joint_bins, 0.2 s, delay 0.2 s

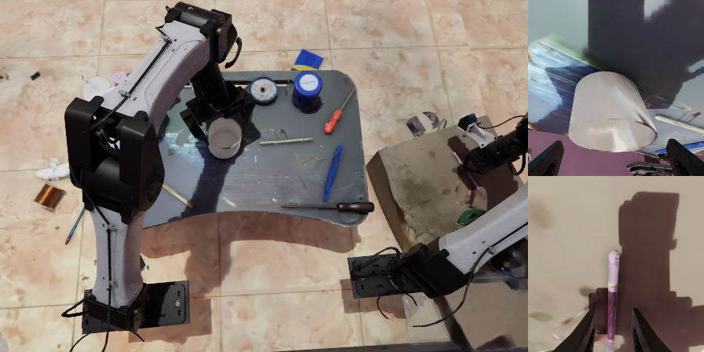R joints -50 137 81 -35 1 -72, 246 -589 155, -2 0 -100, 35 -94 0, 33. L joints -24 134 117 -86 15 -50, 344 62 326, -31 -13 -94, 43 -90 -2, 94. Camera 64 30 966, 25 -6 -97, -12 -99 3

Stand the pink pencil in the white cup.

128 131 128 131 128 128 87 124 120 121 134 120 123 255
